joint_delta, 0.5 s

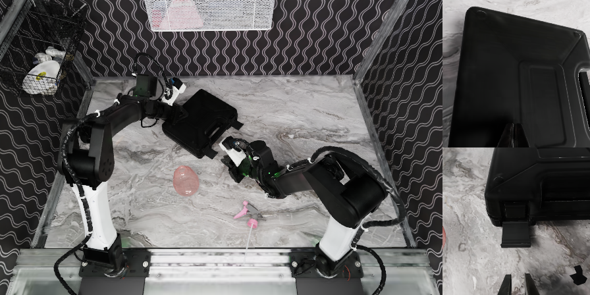R joints 36 103 35 36 -13 -8, 323 -18 49, 53 68 -51, 78 -62 -1, 11. L joints -9 121 87 -21 33 12, 496 130 81, 39 -62 -69, -60 -73 32, 3. Camera -102 -22 852, 51 2 -86, 0 -100 -2

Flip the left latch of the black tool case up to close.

R501591507589498497499 L500509494491488502499
